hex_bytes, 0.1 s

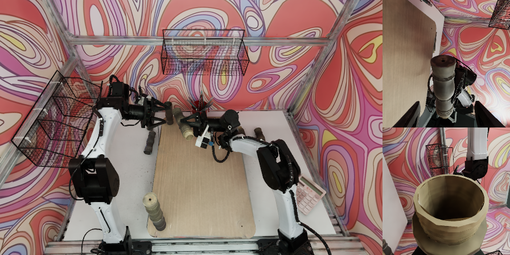R -30 609 513, -98 -16 -11, 14 -98 11, 35. L -101 583 541, 91 36 23, 32 -93 19, 65. Camera 894, 0 78 63, 100 -1 0

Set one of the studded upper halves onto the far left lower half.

7FC7FB802800800800AD8800800800800800800433
